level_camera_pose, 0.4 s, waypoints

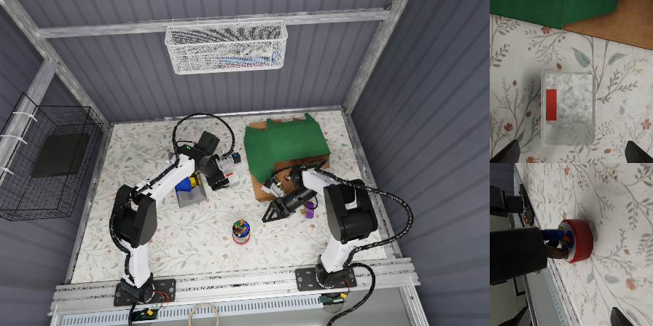R 70 887 291, -76 50 -41, 39 86 34, 61. L -96 883 457, 38 91 14, 37 -1 -93, 82. Camera 962, -1 86 51, 100 1 0
R518722323424550459539586534061 L476721364538591514537499407082

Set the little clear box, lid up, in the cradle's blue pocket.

R518722323424550459539586533060 L478727366538591515538499408082
